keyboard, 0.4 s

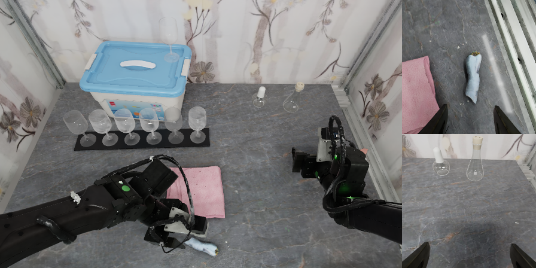R 320 627 383, 1 46 89, 100 0 0, 93. L -47 645 156, 54 82 -17, -29 0 -96, 56. Camera 712, -1 81 58, 100 1 0

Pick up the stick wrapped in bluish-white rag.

L> d8 f16 s3 x1
